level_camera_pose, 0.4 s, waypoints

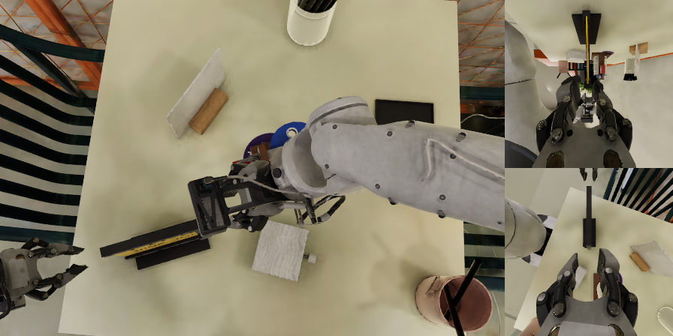R -50 671 92, -67 71 -21, -29 1 96, 36. L -290 757 21, 79 57 23, -28 0 96, 20. Camera 915, 0 97 23, 100 0 0
R488668273433571479471501596036 L427689255579557523472500596020

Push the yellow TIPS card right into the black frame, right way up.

done
